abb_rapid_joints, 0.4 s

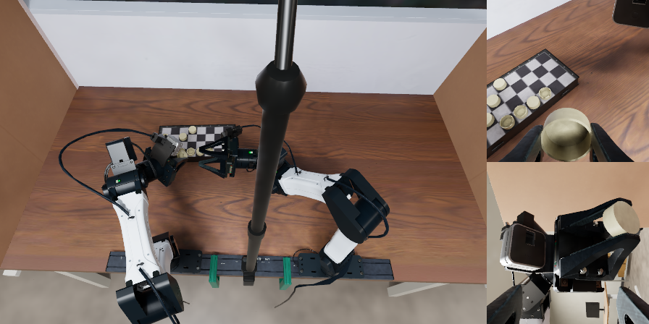R joints 44 94 47 57 -48 105, 224 138 313, -4 99 11, -12 11 -99, 58. L joints 23 49 49 -50 48 43, 241 213 277, 69 -52 -51, -62 -78 -5, 30. Camera -196 21 996, 51 1 -86, 3 -100 1
T_ROB_R: MoveAbsJ [44.1,93.8,47.4,56.7,-48.4,105.2], vmax, fine, tool0;
T_ROB_R: g_MoveTo 57.5;
T_ROB_L: MoveAbsJ [23.3,49.0,49.0,-49.6,48.1,43.0], vmax, fine, tool0;
T_ROB_L: g_MoveTo 29.7;

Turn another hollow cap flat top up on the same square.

T_ROB_R: MoveAbsJ [44.5,92.4,47.0,56.0,-47.2,104.4], vmax, fine, tool0;
T_ROB_R: g_MoveTo 57.8;
T_ROB_L: MoveAbsJ [25.2,34.1,44.1,-48.5,58.7,30.6], vmax, fine, tool0;
T_ROB_L: g_MoveTo 24.4;
